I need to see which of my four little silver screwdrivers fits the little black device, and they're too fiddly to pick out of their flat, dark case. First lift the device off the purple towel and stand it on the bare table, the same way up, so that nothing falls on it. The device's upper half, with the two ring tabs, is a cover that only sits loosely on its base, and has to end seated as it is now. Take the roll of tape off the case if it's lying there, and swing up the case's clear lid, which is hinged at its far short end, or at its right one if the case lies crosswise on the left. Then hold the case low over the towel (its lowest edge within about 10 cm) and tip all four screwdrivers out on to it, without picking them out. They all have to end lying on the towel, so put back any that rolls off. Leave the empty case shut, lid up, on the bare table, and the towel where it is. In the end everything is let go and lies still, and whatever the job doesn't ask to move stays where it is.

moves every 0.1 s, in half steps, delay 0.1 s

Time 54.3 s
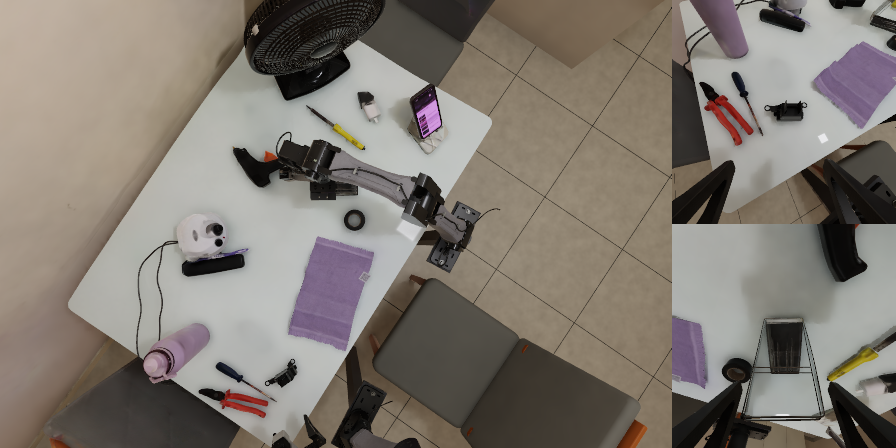C587 R491779297502600500500500600091 L467773130464571560585499552092

hold
hold
R531498499498500508500
R559496500499498517500
R567484500501498528500
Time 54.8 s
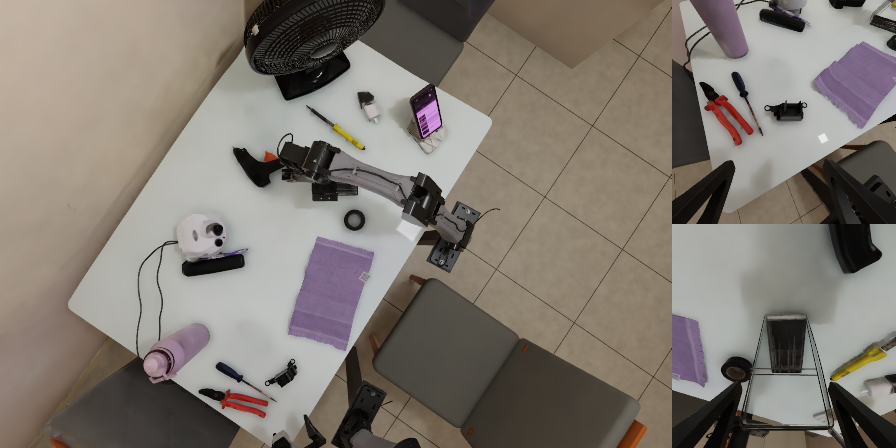C587 R498785295510599496500504600091 L467773130464571560585499552092

R531458515509498554500
R499458520510498572500
R491474515508496576500
R485484514507494577500
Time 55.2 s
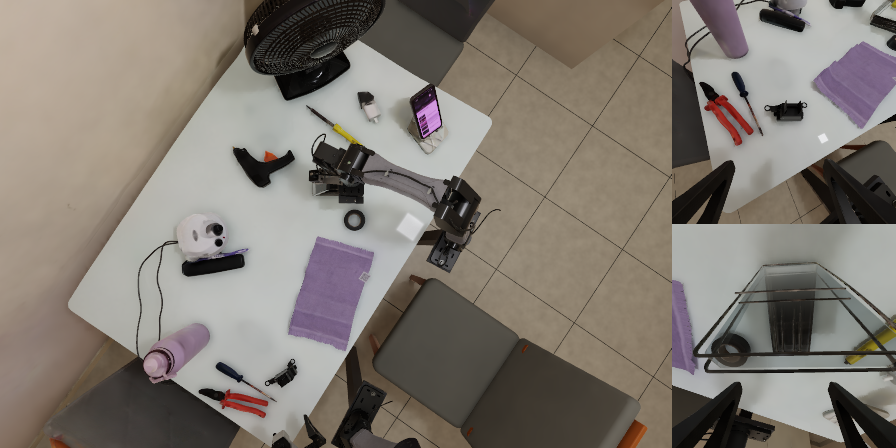C587 R512784295494600497503503600091 L467773130464571560585499552092

R478486517509494580500
R471482518510492582500
R463480519511492583500
R454480520514490584500
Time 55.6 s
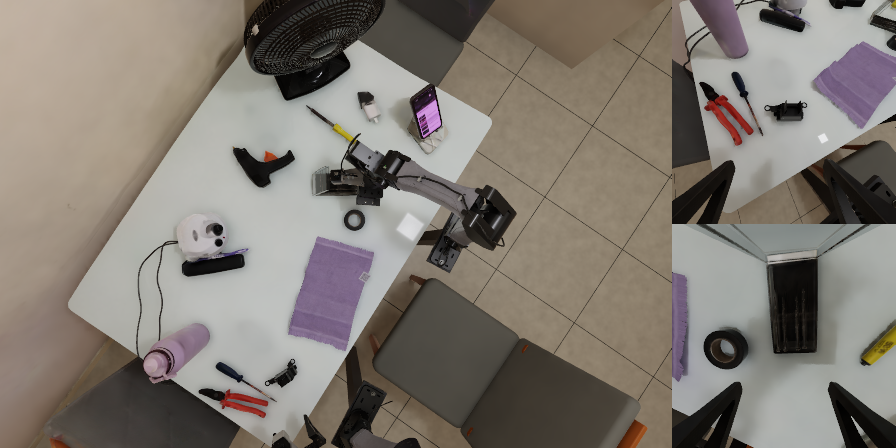C587 R518789294474596496505506600091 L467773130464571560585499552092

R445486521514490584500
R439488520516490585500
R430486524518490584500
R424478525520490580500
